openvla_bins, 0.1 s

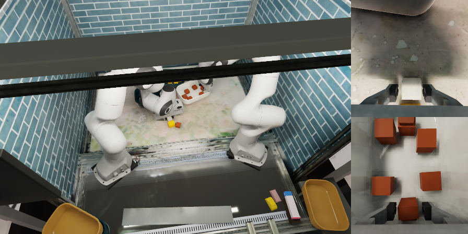R 199 -225 1597, 0 61 79, -49 -69 53, 43. L -42 6 1447, 0 60 80, 95 -25 19, 41. Camera 1191, 0 -59 -81

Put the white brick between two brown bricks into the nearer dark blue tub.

128 128 128 128 128 128 141 128 128 128 129 128 128 112
